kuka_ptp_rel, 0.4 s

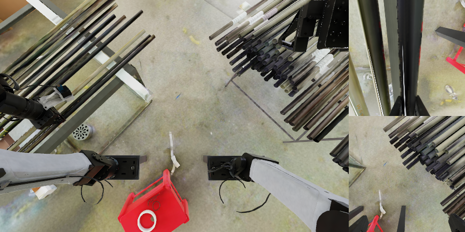R joints -13 77 98 -84 -6 -11, 276 -271 302, 46 1 -89, 0 -100 -1, 95. L joints 48 96 57 -54 0 90, 177 427 25, -4 -4 -100, -67 -74 5, 16. Camera 65 -10 539, 23 1 -97, 0 -100 -1

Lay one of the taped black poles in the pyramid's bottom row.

L: PTP_REL {A1 0.14, A2 0.06, A3 -0.70, A4 0.80, A5 0.06, A6 0.09}
L: GRIP(0.0)
